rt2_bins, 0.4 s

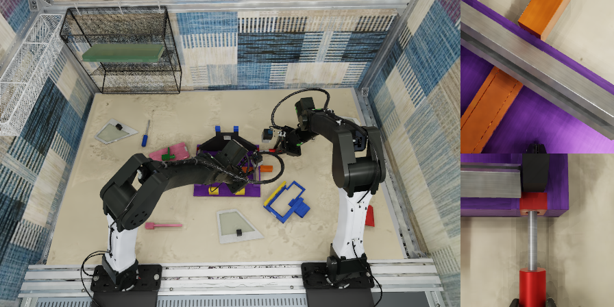R 424 -173 27, 8 51 -86, 100 -3 7, 16. L 311 -42 22, 24 -41 -88, -87 -50 0, 0. Camera -102 -11 898, 51 1 -86, -1 -100 -2

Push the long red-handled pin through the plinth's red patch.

0 128 136 128 128 128 128 255 128 128 128 128 128 128 255
